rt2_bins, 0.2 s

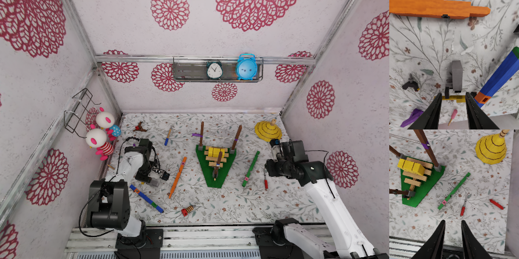R 249 -272 206, 50 6 -87, 14 -99 1, 29. L 260 293 63, 0 1 -100, -96 29 1, 43. Camera -93 83 909, 62 -3 -79, -2 -100 2

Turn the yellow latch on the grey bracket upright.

0 128 128 128 128 128 128 172 129 128 129 128 127 128 139
